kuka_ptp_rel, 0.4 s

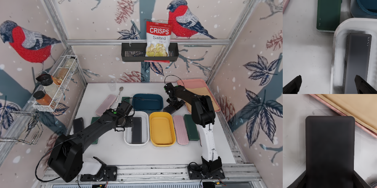R joints 18 134 106 -56 21 72, 464 -214 25, 18 -30 -94, -82 -58 2, 68. L joints -32 78 54 -47 -12 -32, 265 183 121, 37 1 -93, 4 -100 0, 91. Camera -128 74 882, 64 -1 -77, -2 -100 1

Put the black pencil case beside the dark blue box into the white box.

R: PTP_REL {A1 1.68, A2 -4.18, A3 4.72, A4 -7.22, A5 -0.64, A6 -3.54}
R: GRIP(27.8)
L: PTP_REL {A1 13.17, A2 -4.10, A3 -2.26, A4 -2.07, A5 4.45, A6 12.18}
L: GRIP(91.1)
